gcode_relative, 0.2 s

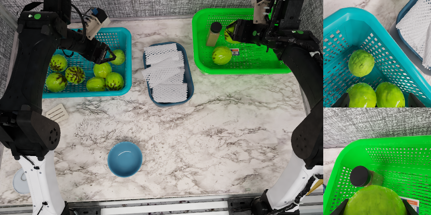R 587 -279 144, 67 33 -66, 12 -93 -35, 64. L 526 172 135, 20 -52 -83, -66 -70 28, 72. Camera 143 5 750, 28 -2 -96, -5 -100 0

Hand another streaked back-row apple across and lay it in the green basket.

T1 G91 G1 X6.7 Y-8.9 Z-3.5 A-1.0 B2.0 C-1.6 S23.1
T2 G91 G1 X7.3 Y3.7 Z-2.6 A2.5 B-1.8 C-1.5 S70.8
